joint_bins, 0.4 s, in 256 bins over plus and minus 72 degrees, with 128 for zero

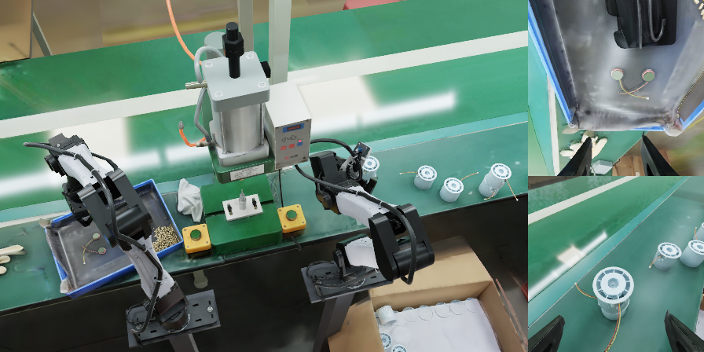R joints 8 58 20 -9 54 40, 246 -333 126, 51 -75 -43, -82 -57 2, 91. L joints 25 104 83 -68 -14 98, 291 413 122, -8 23 -97, -95 -31 1, 42. Camera -453 118 1215, 56 -14 -82, -25 -97 0

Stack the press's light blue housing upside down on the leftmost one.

done
